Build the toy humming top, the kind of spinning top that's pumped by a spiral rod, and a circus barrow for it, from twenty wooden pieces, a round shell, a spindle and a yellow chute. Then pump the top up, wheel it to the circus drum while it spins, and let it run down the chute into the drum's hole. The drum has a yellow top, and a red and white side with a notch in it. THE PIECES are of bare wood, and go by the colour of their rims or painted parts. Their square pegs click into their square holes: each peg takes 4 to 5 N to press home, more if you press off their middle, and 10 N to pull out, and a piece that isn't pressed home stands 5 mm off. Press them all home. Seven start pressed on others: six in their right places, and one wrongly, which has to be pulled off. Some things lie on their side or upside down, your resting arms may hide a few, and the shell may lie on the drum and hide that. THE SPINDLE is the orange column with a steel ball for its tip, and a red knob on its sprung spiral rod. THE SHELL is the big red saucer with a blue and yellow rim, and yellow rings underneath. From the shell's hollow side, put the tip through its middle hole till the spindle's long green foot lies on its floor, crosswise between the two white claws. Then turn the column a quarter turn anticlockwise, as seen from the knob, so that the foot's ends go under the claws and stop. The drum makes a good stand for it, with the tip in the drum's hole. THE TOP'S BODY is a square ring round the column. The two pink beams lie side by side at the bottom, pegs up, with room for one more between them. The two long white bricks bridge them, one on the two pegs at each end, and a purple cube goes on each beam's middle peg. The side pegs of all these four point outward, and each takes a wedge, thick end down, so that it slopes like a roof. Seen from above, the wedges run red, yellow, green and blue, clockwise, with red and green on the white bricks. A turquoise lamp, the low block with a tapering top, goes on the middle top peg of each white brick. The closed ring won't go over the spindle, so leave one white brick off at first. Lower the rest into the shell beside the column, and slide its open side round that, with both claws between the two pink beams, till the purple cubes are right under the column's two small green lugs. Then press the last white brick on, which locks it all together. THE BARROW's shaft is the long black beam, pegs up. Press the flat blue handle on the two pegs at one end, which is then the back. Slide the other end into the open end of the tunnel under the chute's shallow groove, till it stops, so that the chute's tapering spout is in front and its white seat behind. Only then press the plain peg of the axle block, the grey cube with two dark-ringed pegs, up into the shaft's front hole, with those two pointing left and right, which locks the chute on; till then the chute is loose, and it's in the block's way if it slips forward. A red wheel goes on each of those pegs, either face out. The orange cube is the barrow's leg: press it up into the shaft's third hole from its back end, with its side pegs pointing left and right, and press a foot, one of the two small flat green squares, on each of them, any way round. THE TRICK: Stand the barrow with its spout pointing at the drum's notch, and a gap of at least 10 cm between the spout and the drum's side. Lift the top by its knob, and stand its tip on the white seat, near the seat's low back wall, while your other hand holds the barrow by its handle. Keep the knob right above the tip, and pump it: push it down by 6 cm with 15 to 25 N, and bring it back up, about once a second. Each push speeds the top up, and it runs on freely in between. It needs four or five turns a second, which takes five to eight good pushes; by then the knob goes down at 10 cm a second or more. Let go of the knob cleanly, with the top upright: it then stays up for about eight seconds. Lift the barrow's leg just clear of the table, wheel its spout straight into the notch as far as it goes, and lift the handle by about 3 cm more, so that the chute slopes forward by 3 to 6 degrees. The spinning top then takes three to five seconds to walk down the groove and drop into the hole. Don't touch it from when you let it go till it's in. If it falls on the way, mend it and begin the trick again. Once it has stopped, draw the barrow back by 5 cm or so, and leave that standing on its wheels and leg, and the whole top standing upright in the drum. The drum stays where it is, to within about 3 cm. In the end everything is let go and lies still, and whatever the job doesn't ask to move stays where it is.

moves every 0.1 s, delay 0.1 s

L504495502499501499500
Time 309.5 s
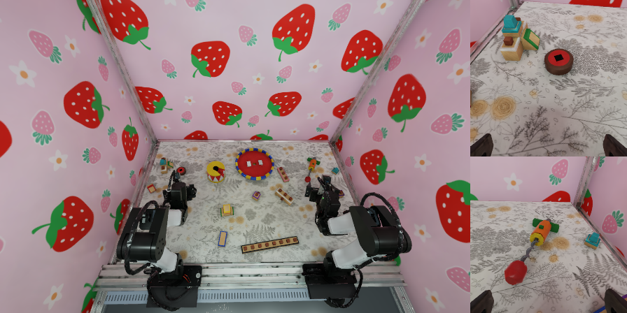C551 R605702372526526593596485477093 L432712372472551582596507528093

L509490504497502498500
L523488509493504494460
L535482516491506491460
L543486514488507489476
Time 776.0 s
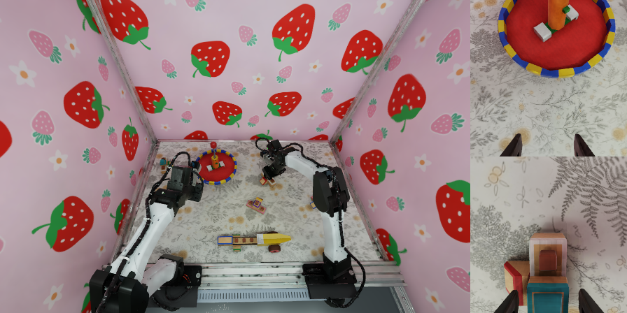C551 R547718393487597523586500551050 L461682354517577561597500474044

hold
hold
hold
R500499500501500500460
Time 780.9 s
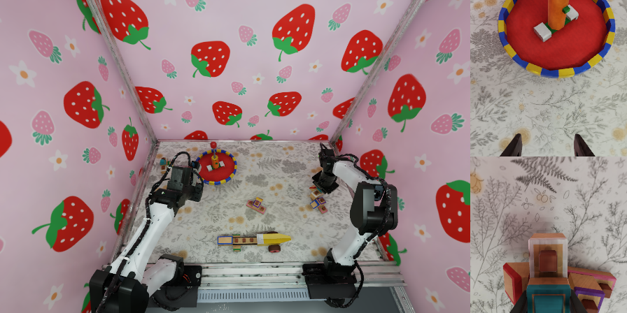C551 R608711368519598510553498415030 L461682354517577561597500474044

R508487502503501496490
R508487501503501496490
R507489501503501497490
R505492501
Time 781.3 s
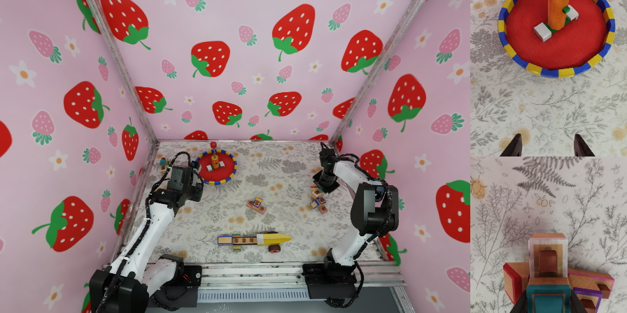C551 R610710368520597511553499415030 L461682354517577561597500474044

R502496500
hold
hold
hold
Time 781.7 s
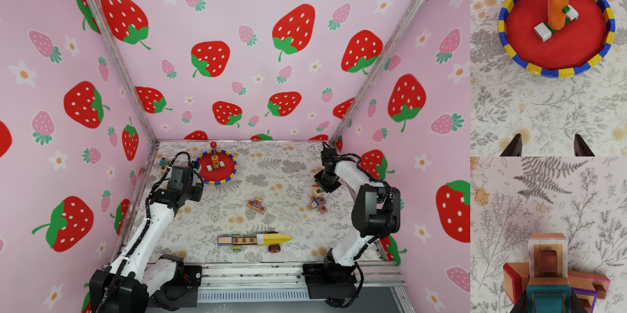C551 R611708368522597512552499415030 L461682354517577561597500474044

hold
R500500500499501500490
R501500499500503500490
R501500499500504500490
R502501500501505500490
R502501499500505499490
R503501499500506499490
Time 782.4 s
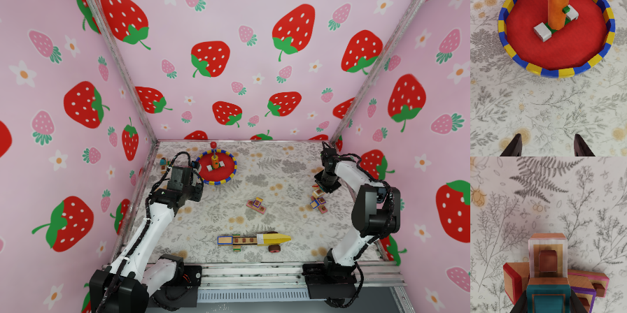C551 R611708368523597512549499413030 L461682354517577561597500474044

R503502499500506499490
R502502498500506499490
R502502499501505499490
R502503498500505499490
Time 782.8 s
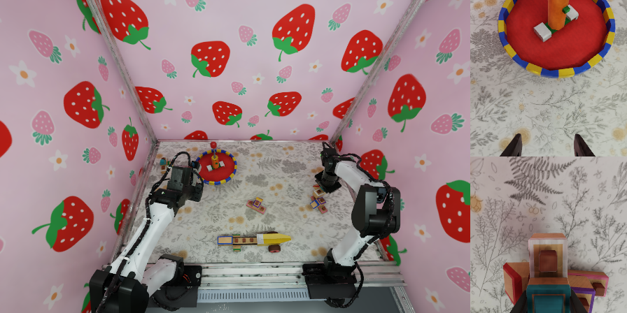C551 R612708367524596511544499410030 L461682354517577561597500474044

R502503497500505500490
R502504497500506500490
R503504497500506499490
R503504496500506499490
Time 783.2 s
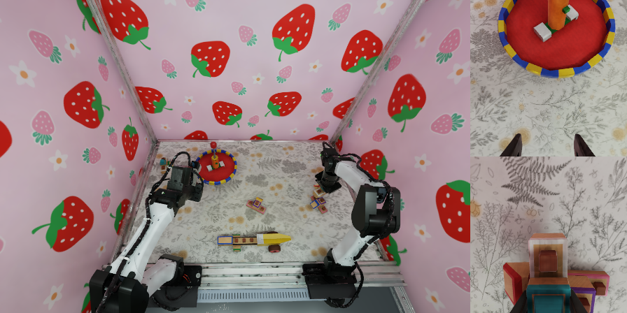C551 R612708367525596511540500408030 L461682354517577561597500474044

R503504496499504499490
R502505496
R501508496
R501511496
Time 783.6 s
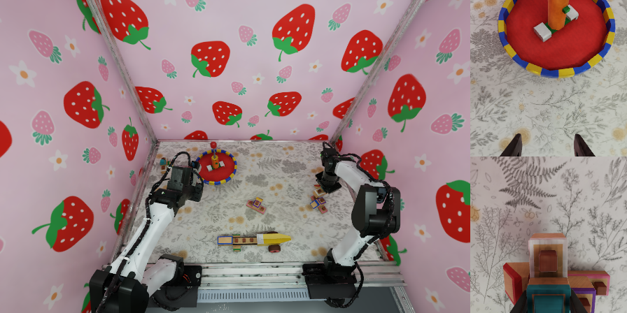C551 R612708367526596511537501407030 L461682354517577561597500474044

R501514496
R501515498
R501514499
R501514500
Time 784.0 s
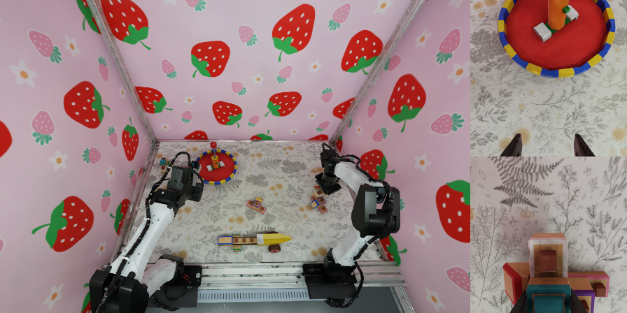C551 R612709367526596511537500407030 L461682354517577561597500474044

R501515499
R501513499
R501512498
R501512498
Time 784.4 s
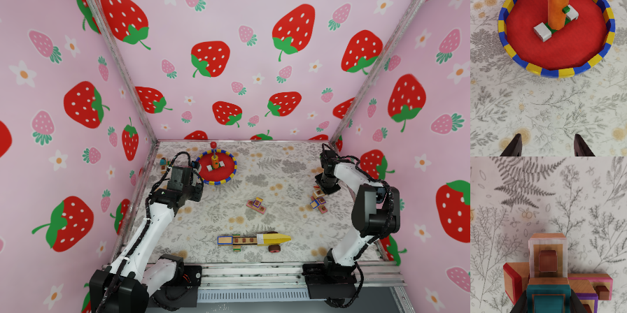C551 R612710367526596512537501407030 L461682354517577561597500474044

R501512498
R501512497
R501510498
R501508498
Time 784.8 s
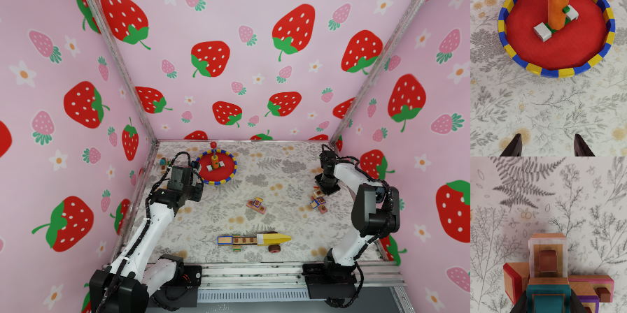C551 R612712367526596511537500407030 L461682354517577561597500474044

R500505499
R500505499
R500505499
R500505499
R500504499
R500504499
R500504499
R500504499
R500504499
R500504499
R500503498
R501502498
R501502498
R501502498
R501502498
R501502498
R501502498
R501502498
R501502498
R500501498
R500502498
R500502498
R500502498
R500501498
R500502498
R501502498
R501501497
R501501497
R501502497
R501502497
R500502497
R500501497
R500502497
R500502497
R500501497
R500501497
R499501497
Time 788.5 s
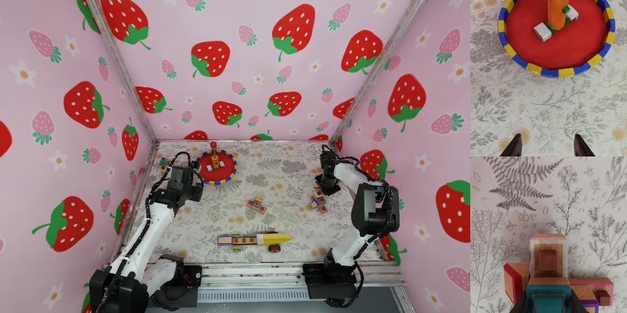C551 R613712367526596511536500407031 L461682354517577561597500474044

R498501497
R498501497
R499501497
R498499498
R498497499
R498497499
R498497499
R498499500
R498501500
R498502500
R498502500
R498502500
R498502499
R498502500
R498502499
R498502500
R498502500
R498502500
R498502499
R498502500
R498502500
R498502500
R498502499
R498502499
R498500499
R499497499
R499497499
R499497499
R499499500
R499501500
R499502500
R499502500
R498503499
R498503499
R499503499
R498502499
R499502499
R499503499
R498502499
R499502499
R499502499
R498503499
R498502499
R498503499
R499502499
R499500499
R499497499
R499497499
R499497499
R499499500
R499501500
R499502500
R499502500
R499502499
R499503499
R499503499
R499503499
R499502499
R499502499
R499502499
R499503499
R499502499
R499503499
R499502499
R499502499
R499502499
R499495499
R500488500
R499487500
R498487500
R498487502
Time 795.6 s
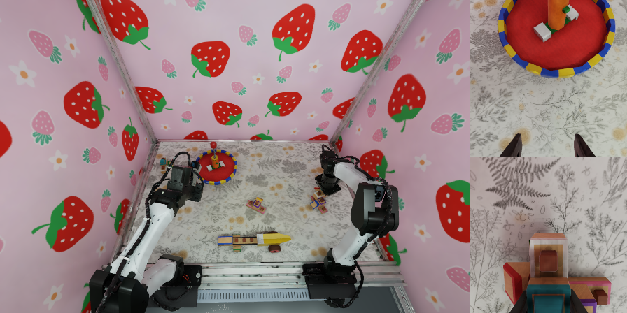C551 R613712366526596508536498407031 L461682354517577561597500474044

R498487503
R499489506504500500490
R499491507505500500490
R499491508505500500490
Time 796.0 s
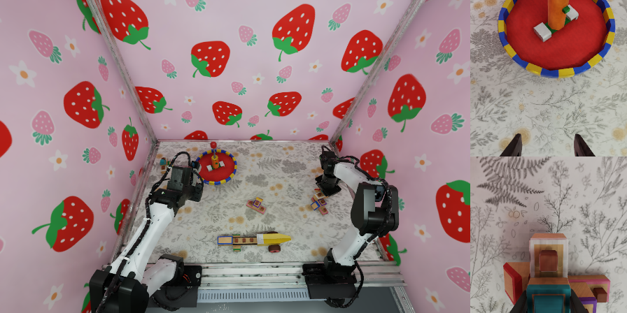C551 R613712365526596507536496407031 L461682354517577561597500474044

R499491507505500500490
R499491507505500500490
R499491507505500500490
R499491507505500500490
R499491507505500500490
R499491507505500500490
R499491506504500500490
R500491506504500500490
R500491505504500500490
R500491505504500500490
R500492505503500500490
R500495503
R500498502
R500499502
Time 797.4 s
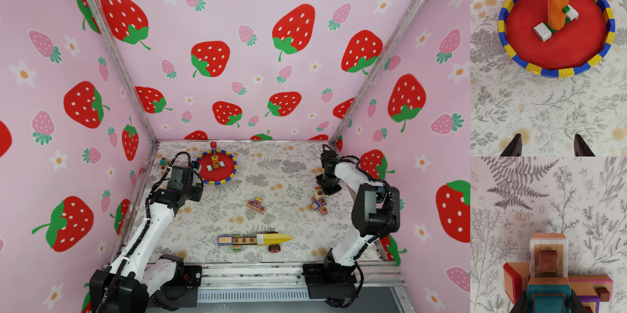C551 R613710366526596509536499407031 L461682354517577561597500474044

hold
hold
hold
hold
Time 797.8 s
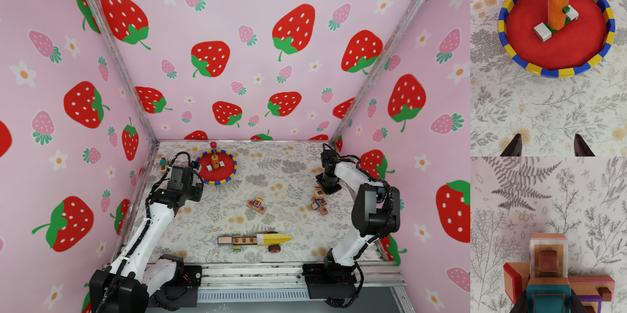C551 R613710366526596509536499407031 L461682354517577561597500474044

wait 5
R500502497
R500502495
R500502493
R499503492
R499503492
R499502492
R500503494
R500505495
R500507495
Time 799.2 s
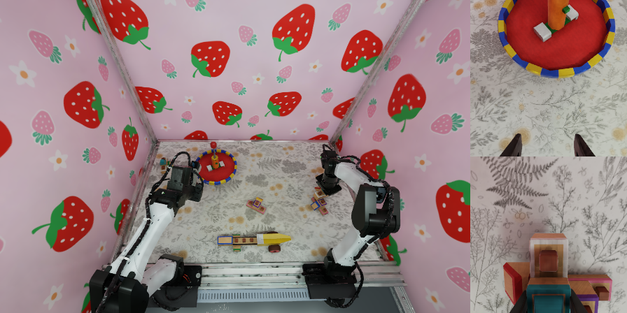C551 R613711365526596509536499407031 L461682354517577561597500474044

R499507496
R499507497
R499507498
R500507497
